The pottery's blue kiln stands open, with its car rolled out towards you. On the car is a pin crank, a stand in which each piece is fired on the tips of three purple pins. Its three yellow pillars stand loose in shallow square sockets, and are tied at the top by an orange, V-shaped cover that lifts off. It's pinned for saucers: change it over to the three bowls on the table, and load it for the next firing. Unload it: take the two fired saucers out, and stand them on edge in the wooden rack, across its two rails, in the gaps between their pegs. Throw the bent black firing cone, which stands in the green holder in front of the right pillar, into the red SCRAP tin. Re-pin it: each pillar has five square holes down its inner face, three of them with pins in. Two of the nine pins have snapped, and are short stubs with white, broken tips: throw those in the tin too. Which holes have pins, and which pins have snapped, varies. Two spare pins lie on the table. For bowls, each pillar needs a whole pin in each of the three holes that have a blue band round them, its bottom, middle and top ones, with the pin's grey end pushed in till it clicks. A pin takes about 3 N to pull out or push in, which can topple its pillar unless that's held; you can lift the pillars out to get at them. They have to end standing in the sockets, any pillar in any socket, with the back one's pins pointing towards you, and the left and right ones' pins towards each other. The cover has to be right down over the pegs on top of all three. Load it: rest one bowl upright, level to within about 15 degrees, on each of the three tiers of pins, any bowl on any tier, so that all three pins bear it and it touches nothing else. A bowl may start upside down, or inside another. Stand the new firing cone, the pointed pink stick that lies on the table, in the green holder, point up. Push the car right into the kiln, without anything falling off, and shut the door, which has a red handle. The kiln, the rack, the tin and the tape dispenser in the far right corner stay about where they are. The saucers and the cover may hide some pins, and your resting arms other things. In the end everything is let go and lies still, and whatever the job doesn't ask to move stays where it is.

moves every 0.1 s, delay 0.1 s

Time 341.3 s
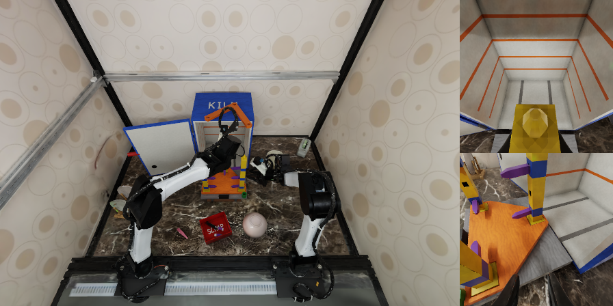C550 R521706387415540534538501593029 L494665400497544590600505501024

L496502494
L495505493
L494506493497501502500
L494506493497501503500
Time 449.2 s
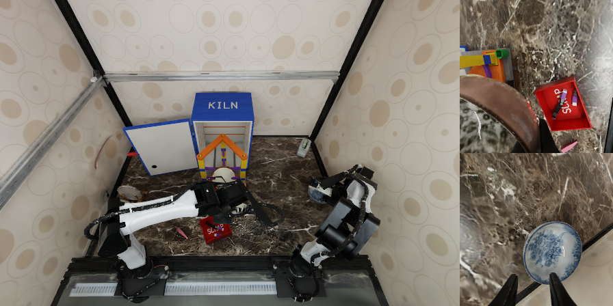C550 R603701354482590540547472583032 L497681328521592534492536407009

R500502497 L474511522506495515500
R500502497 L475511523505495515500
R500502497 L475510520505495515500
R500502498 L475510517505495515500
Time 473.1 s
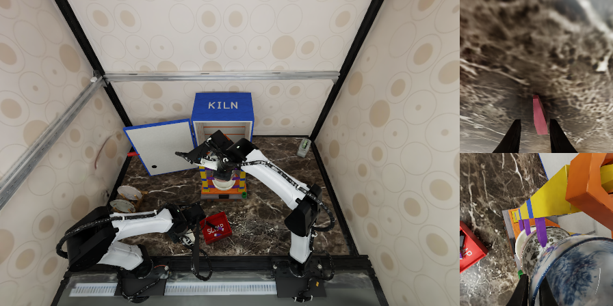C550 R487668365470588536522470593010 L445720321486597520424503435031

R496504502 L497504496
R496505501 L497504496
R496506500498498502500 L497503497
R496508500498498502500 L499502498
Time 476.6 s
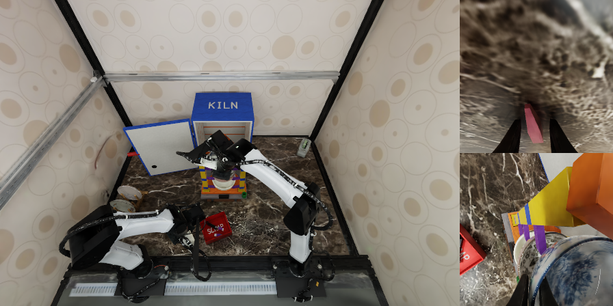C550 R485670366468588535521471593012 L444722320485597518424501435030

R501500500500500500512 L500501500500499500488
R502501499 L500501500500499500488
R502502499 L500501500500499500488
R503502498 L500501500500499500491
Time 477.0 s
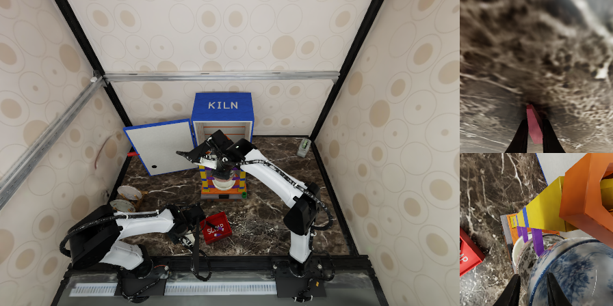C550 R485670367467587536521470593026 L444722320485597519424501435016

R503502498 L500501500500499500493
R503503498 L500501500500499500493
R503502498 L500501500500500500495
R503503498 L500501500500499500495
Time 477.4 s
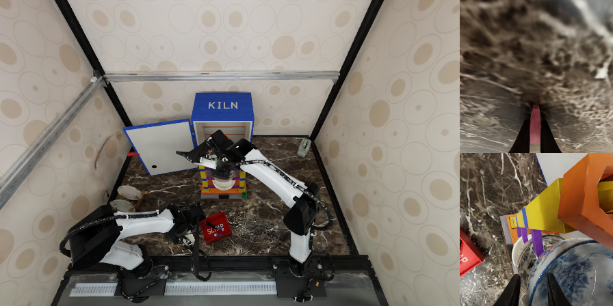C550 R485669367466587536521470593026 L444722320485597519424501435011

R504502498 L500501500500499500504
R503502498
R503503498
R503502497
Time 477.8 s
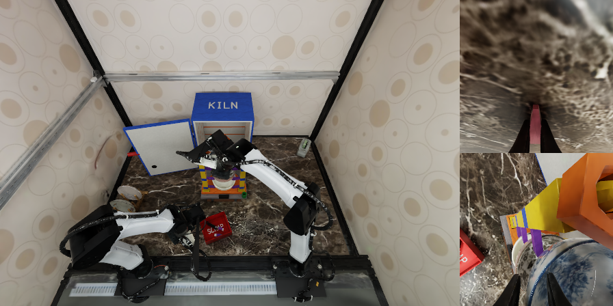C550 R485669367466587536521470593026 L444722320485597519424501435011

R503502497
R503502497
R503502497
R503503497
R503502497
R503502497
R503502498
R503502498
R503502498
R503502498
R503502498
R503501498
R502501498
R502500498
R501500498
R501500498
R501500498
R501500498
R501500498
R501500498
R501500498
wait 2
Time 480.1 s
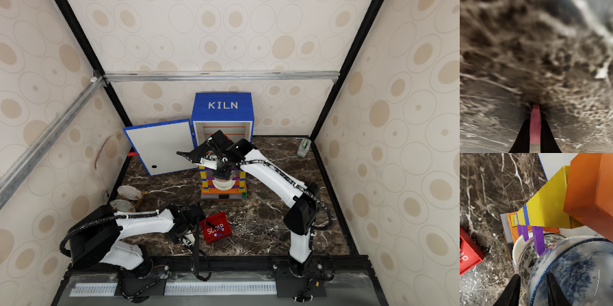C550 R485670367467588535521470593026 L444722320485597519424501435011

hold
hold
R502491497 L500491500
R505484494 L500481500
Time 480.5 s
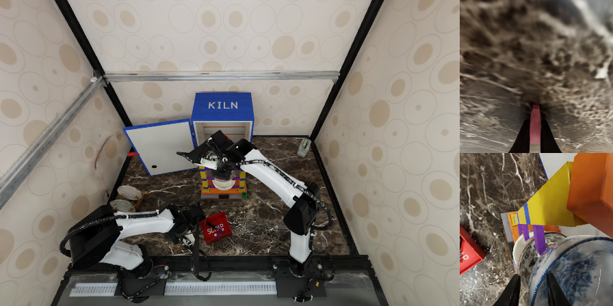C550 R486671367468588535520471593026 L444722320485597519424501435011

R506477492 L503470499501499499500
R507470491 L508462500502498498500
R506470487 L515459499505497496500
R506474483 L518460496505496496500
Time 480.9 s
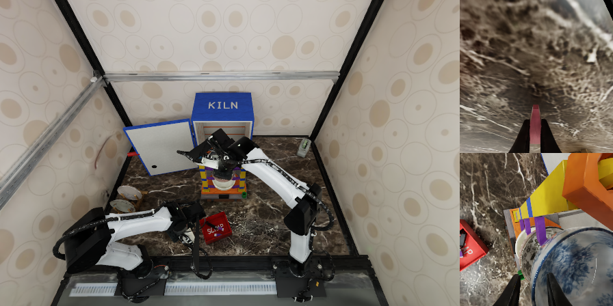C550 R488667365469589534520471594026 L446716321486597519425503434011

R505480480 L522461494507495495500
R502483477 L524461495509492494500
R501488475 L526462496510491493500
R502493475500502500500 L526463498511490493500
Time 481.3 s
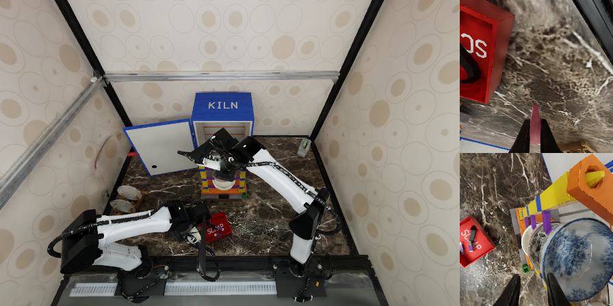C550 R489661359467588534519471594026 L454706318492597524426510433011

R504498476499503500500 L527463499512490493500
R504500478499504501500 L528463500512489493500
R508502480498504503500 L529463500513489493500
R509501483499504505500 L530462500514489492500
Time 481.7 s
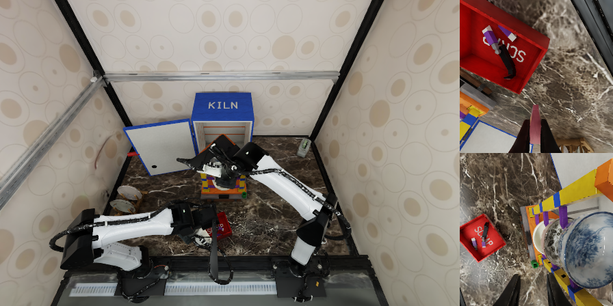C550 R490661350467589532519473594026 L464697316497595532432521430011

R506498490500504506500 L522468501512491494500
R509500495499505510500 L523468503512489492500
R513504499497507514500 L525467505513487491500
R513505499496506514500 L524469504513489491500
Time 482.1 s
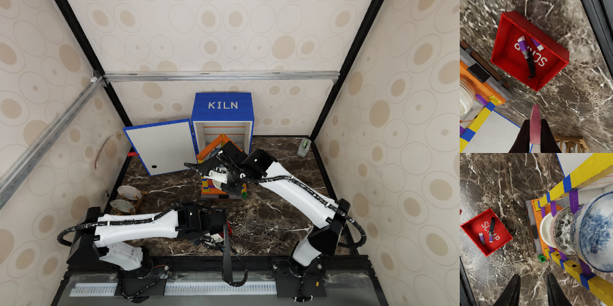C550 R496663345466589531523476594026 L473689315500592540439532427011

R518504504495508518500 L523473507514486488500
R519504506495507522500 L519478510514483487500
R513504505496505518500 L514482510512486489500
R513502505498504520500 L515486513512485487500
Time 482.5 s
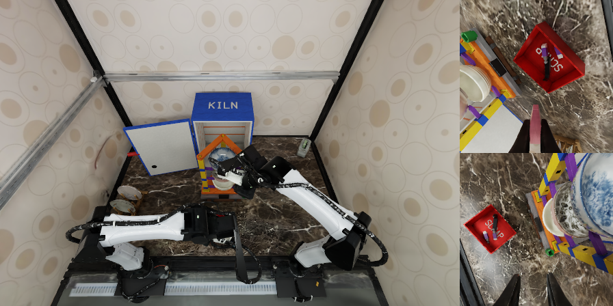C550 R505667345459586529534485593026 L479685315503588547449542425011

R513502505500503523500 L516488515513483485500
R511504504500502518500 L514489513511486487500
R514501505503503520500 L516490514512485485500
R514500507506501522500 L517490515513484483500
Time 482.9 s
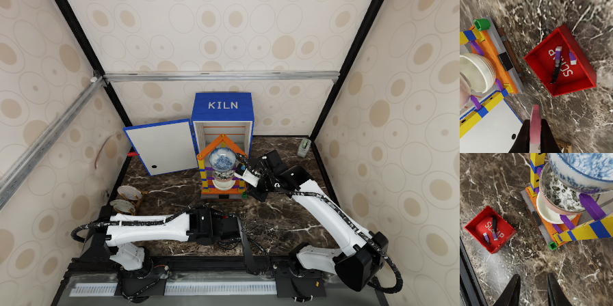C550 R515672345447579530546497589026 L482685318502584554465551421011

R512502506505501519500 L515490513512486485500
R515499507507501519500 L516492514512485485500
R515498507510500522500 L516493515513483484500
R513499506508500518500 L514492512511486486500
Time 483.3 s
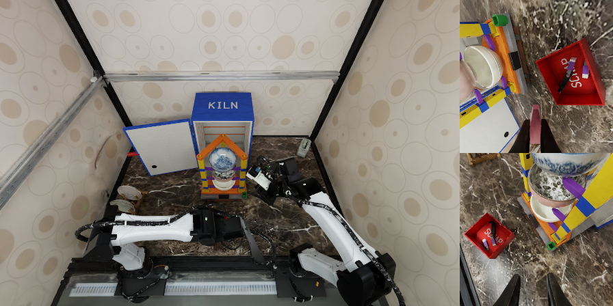C550 R523675346437569536552503585026 L485686320503580560482560422011

R517499505511500518500 L515491514512485484500
R517497506515498519500 L516490515513483482500
R515498505512499515500 L514490513512486485500
R517497505515498515494 L515490514513486484500
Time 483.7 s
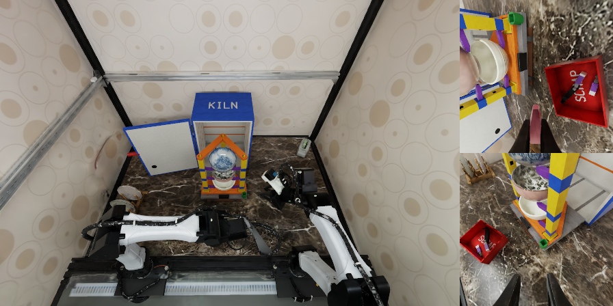C550 R531679347431557544558507581026 L488687323502576565497565424011

R518496505519497516494 L517489516514485481500
R517498504516499513500 L515487514512488483500
R519498502517499513500 L516489516513487481500
R520495503521498515500 L516490517513487479500
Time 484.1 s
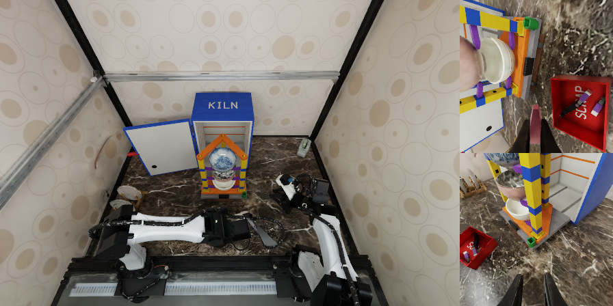C550 R540683348427542555563508577021 L492688325502571571516569430011

R519496503517499512500 L513491515512489483500
R506492501513496507500 L514492516512488481500
R495486501511492503500 L516491519514487479500
R495490501507494502500 L517491521515485475500
